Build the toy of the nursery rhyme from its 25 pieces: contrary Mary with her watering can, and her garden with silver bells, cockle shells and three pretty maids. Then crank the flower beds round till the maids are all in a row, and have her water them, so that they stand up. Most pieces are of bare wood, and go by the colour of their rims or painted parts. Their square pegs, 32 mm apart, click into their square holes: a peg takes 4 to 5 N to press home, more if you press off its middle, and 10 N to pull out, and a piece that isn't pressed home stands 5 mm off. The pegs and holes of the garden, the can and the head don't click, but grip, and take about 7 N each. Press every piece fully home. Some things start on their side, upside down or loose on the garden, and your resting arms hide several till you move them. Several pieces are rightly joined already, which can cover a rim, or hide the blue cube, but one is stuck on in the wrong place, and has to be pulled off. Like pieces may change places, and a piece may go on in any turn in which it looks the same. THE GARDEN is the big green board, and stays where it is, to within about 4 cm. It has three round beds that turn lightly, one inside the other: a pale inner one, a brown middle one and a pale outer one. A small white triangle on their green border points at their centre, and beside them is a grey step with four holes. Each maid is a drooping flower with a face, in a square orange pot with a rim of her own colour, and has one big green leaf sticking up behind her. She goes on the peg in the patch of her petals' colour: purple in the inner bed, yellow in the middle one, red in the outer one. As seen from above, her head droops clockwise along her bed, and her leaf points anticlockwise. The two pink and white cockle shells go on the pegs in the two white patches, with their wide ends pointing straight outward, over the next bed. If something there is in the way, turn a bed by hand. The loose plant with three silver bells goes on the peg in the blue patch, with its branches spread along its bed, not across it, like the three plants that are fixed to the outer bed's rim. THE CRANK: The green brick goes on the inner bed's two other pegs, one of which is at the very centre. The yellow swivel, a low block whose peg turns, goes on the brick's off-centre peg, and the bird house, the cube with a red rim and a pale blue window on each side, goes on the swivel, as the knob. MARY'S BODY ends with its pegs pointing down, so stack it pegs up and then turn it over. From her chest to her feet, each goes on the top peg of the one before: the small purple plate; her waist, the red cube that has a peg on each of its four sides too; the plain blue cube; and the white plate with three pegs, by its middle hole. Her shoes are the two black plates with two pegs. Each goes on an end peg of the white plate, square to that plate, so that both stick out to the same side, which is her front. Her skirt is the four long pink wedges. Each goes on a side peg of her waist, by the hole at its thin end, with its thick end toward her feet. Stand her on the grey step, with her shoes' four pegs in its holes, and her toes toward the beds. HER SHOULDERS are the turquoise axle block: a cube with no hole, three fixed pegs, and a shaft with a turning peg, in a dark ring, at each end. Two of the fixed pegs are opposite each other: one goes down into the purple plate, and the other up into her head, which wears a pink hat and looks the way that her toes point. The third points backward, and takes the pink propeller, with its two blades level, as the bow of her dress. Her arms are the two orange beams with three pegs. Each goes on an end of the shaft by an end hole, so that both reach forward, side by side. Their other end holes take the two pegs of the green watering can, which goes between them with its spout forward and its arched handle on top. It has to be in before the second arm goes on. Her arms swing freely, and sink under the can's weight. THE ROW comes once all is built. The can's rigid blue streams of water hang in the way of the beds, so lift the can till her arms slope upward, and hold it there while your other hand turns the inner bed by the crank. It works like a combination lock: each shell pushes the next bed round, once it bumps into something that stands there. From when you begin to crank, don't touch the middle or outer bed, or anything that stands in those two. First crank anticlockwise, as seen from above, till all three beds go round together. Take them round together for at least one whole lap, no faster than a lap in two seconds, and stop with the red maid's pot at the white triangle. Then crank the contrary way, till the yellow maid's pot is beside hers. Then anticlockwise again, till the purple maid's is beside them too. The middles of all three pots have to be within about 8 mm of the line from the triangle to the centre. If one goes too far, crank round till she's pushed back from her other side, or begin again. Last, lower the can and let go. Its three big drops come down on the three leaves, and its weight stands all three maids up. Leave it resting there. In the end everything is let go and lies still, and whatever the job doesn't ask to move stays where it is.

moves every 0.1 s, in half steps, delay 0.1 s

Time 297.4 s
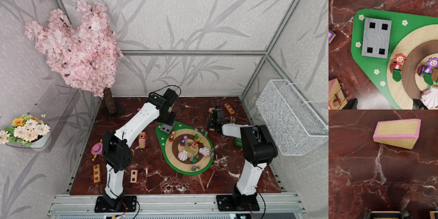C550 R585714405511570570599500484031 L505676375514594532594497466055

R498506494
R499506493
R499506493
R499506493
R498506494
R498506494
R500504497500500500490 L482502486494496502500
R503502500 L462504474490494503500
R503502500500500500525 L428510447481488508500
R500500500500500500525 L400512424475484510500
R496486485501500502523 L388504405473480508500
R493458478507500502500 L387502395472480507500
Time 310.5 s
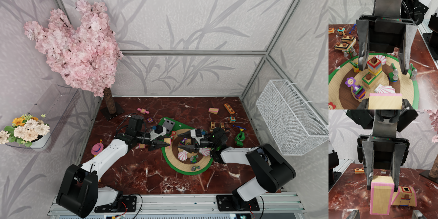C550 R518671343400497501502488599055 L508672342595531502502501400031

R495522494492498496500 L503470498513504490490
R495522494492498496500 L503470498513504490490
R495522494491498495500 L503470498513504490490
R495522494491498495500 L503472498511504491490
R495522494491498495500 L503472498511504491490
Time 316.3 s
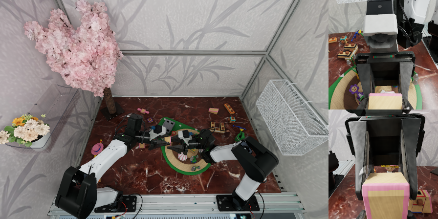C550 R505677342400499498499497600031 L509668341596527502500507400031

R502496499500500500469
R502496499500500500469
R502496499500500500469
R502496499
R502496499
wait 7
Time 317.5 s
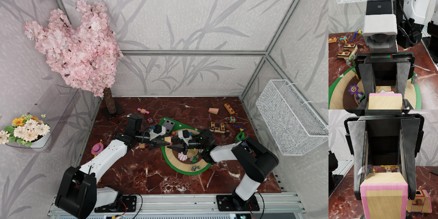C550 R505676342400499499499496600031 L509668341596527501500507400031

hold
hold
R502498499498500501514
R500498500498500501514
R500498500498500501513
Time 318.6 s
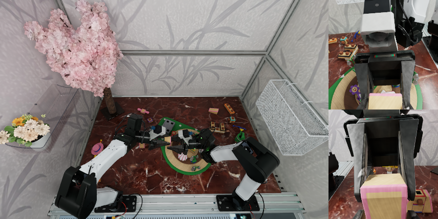C550 R505676342400498499499498600044 L509668341596527502500508400031

R506488498
R504496499
R504504499
R502508499
R502508499
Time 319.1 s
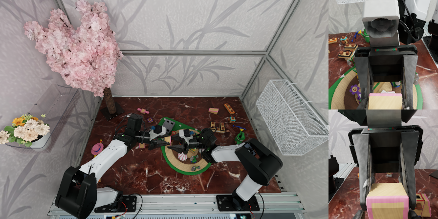C550 R505673341400497499499496600044 L509668341596527502500508400031

R502508499
R502506499
R502506499
R502506499
R502506499
R502506499
R502506499
R503504500
hold
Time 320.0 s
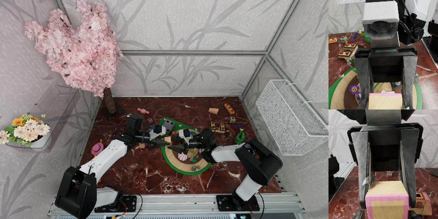C550 R505674341400498499499497600044 L509668341596527502500508400031

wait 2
R504504502502500499500
R504504502504500499500
R504506502
R503506500
R501506502
R501506502
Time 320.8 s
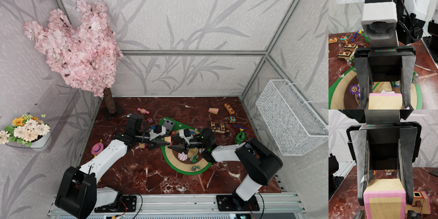C550 R506674342400498499499497600044 L509668341596527502500508400031

R500506500
R500506500
R500506500
R500506500
R500506500
R500506500
R500506500
R500506500
R500506500
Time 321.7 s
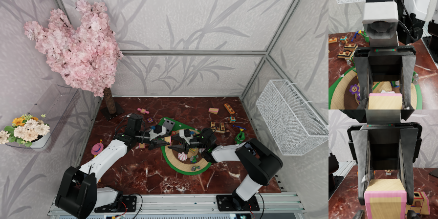C550 R506674342400498499499495600044 L509668341596527502500507400031

R500506500
R501506502
R500506500
R500504500
R500504500
R500504500
R500504500
R500504500
R500504500
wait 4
R500502500502500499460
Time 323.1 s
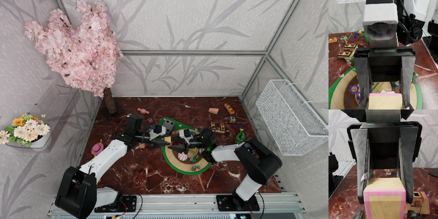C550 R506674342400498499499495600044 L509668341596527502500507400031

R500502500502500499460
R500502500502500499470
R500502500502500499470
R500502500502500499470
hold
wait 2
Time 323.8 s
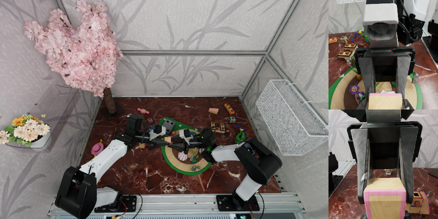C550 R506674342400498499499495600031 L509668341596527502500508400031

hold
L500492500502502499490
L502486499505502496490
L502486499505502496525
L502486499505502496525
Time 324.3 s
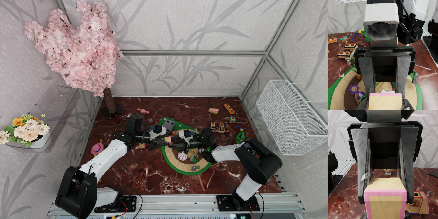C550 R506675342400499499499494600031 L509668341596527502500508400032

L502486499505502496523
R500494500 L502486499505502496500
R500490500 L500486500505502496500
R500490500 L500486500505502496500
R500490500 L479482499505502496500
R500490500 L458478498505502496500
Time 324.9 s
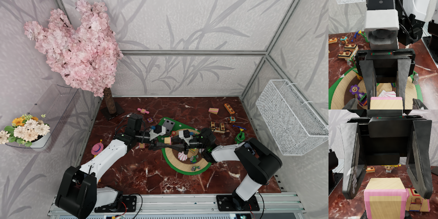C550 R506676342400500498498495600031 L508668342596527502500508400055

R500490500 L430472502504496499517
R500490500 L413468499503492500517
R500490500 L418478509498486514530
R500492500 L430492517494484525521
R500492500 L449512520490486539511
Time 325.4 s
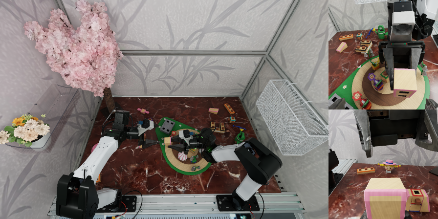C550 R506675342400499498498495600031 L492660349594531515511513401091

R500494500 L455536527483484549500
R500496500 L459556525478486556500
L457560523479486560500
L455562517480490562500
L456560515483492562500
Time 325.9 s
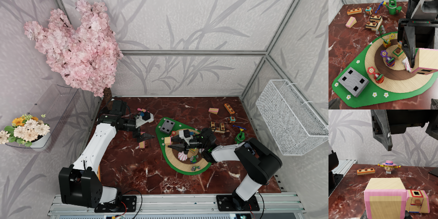C550 R506675342400499498498495600031 L487663356581555520517511402091

L456560509483496562500
L458560505481500563500
L456558502481502563500
L453558501482504565500
L450558498484506564500
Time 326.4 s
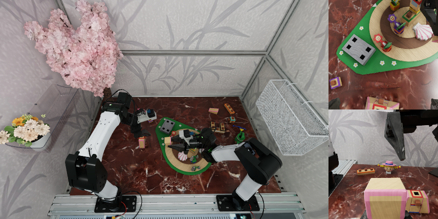C550 R506675342400499498498495600031 L480670362555582517515510402091

L449556500484508564500
L449556500484508564500
L447556501485510565500
L450564501484512564500
L450572504484514564500
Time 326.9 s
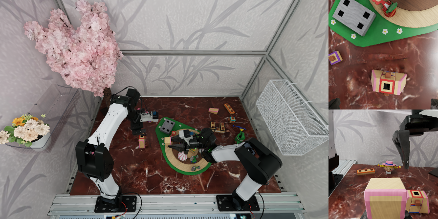C550 R506675342400499498498495600031 L474678366528595511509509401091

L455582505483514556500
L461590502484514548500
L470574498487512535500
L477564490489510524500
L483538488492506516500
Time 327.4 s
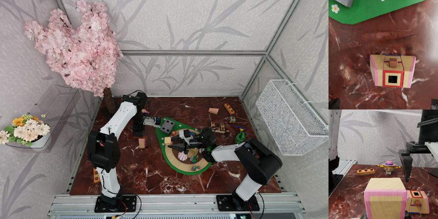C550 R506675342400499498498494600031 L470690369505600505502505400091

L487520487495504509500
L492512486493504508500
L492512483492504506500
L492512483492504506500
L492512483492504506500
L492512483492504506500
L492512483492504506500
L492512483492504506500
L492512483492504506500
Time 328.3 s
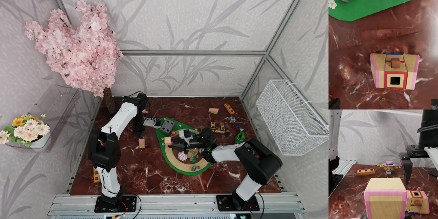C550 R506675342400499498498494600031 L469691369504600506501506400091

L495512487494502505500
L496508488494502505500
L497506490495500504500
L497506490495500504500
L497506490495500504500
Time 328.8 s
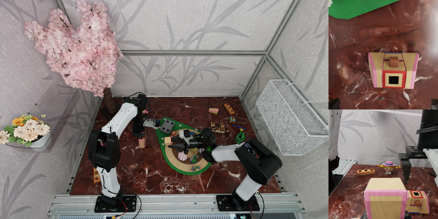C550 R506675342400499498498494600031 L469692369502600505500505400091

L498506491495500504500
L500506490495500504500
L500506490
L500506490
L500506490
L498506491
L498506491
L498506491
L498504494
L498504494
L499504496
L499504496
L499504496
L499504496
L499504496
L499504496
L499504496
L499504496
L500504497
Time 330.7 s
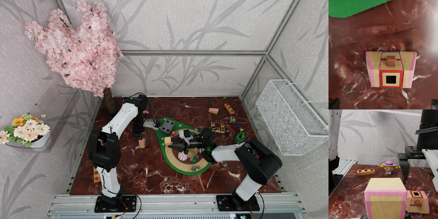C550 R506675342400499498498494600031 L468692368501600503500503400091

hold
hold
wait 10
L499516498
L498534497497500500500
L498550497
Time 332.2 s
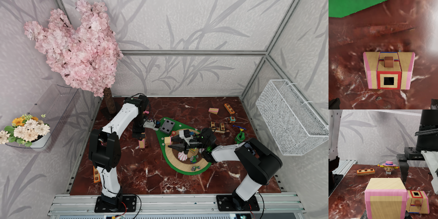C550 R506675342400499498498494600030 L468695366500600501500501400091

L501552504500500500500
L503546513
L504540518506500498500
L504530518509500498500
L505524516509500498500
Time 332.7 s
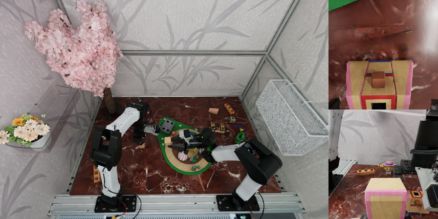C550 R506675342400499498498494600030 L468705365499600498500498400091

L505514516509500498500
L504506515508500497500
L503502513506500498500
L503500510
L502500509
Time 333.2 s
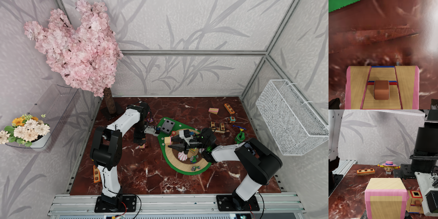C550 R506675342400499498498494600031 L468706366500600499500499400091

L502500509
L502500509
L502500509
L502500509
L502500509
L501500507
L501500504
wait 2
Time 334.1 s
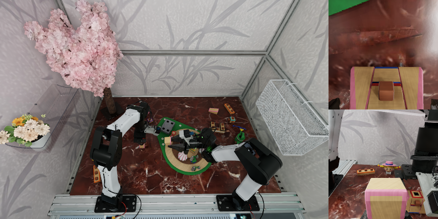C550 R506675342400499498498494600030 L468706367500600501500501400091

hold
L500500500500500500460
L500500500500500500460
L500500500500500500460
L500500500500500500460
